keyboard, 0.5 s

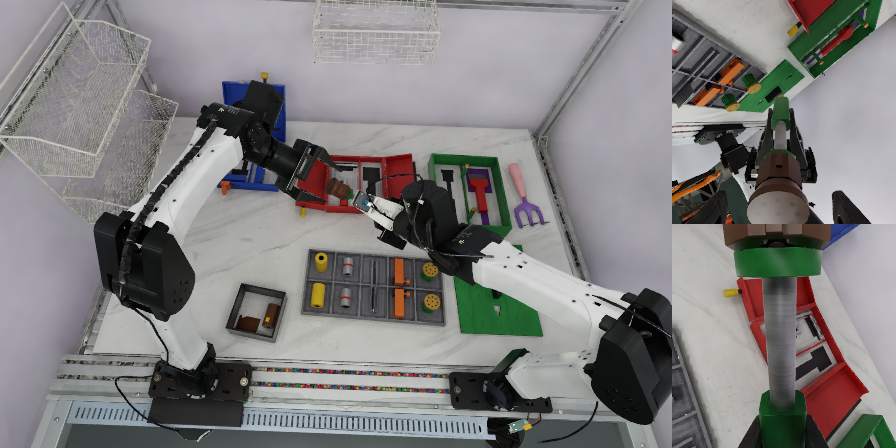R 106 672 432, -44 58 69, 44 -53 72, 22. L -1 599 445, 80 60 -4, 44 -53 72, 61. Camera 853, 2 86 51, 100 -2 0

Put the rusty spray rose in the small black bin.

R> x22 L> d3 f2 s3
